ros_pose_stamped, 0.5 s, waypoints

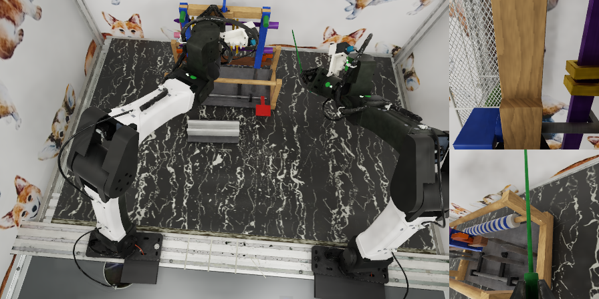R 516 -171 149, 72 52 -46, 16 -77 -62, 11. L 554 106 316, 100 2 1, 1 0 -100, 20. Camera -33 35 801, 40 3 -92, 8 -100 1
right_pose: {position: {x: 0.5156, y: -0.1709, z: 0.1490}, orientation: {x: -0.854, y: 0.063, z: -0.396, w: 0.333}}
right_gripper: {position: 0.0105}
left_pose: {position: {x: 0.5544, y: 0.1062, z: 0.3157}, orientation: {x: -0.502, y: 0.492, z: -0.498, w: 0.508}}
left_gripper: {position: 0.0200}

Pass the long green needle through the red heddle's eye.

right_pose: {position: {x: 0.5156, y: -0.1709, z: 0.1491}, orientation: {x: -0.853, y: 0.063, z: -0.396, w: 0.333}}
right_gripper: {position: 0.0000}
left_pose: {position: {x: 0.5542, y: 0.1056, z: 0.3040}, orientation: {x: -0.503, y: 0.495, z: -0.495, w: 0.506}}
left_gripper: {position: 0.0000}
